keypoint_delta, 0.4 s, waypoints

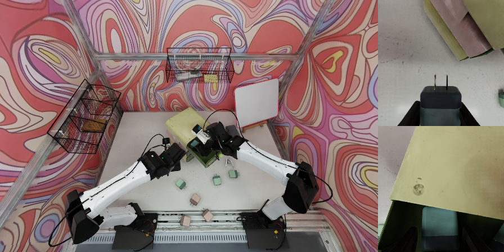R 48 692 446, -57 70 43, 63 2 78, 51. L -85 699 352, 5 84 54, 99 -11 8, 41. Camera 883, 0 77 64, 100 0 0

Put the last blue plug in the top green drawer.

R565440448488477516481477510 L569412514477502501506506485
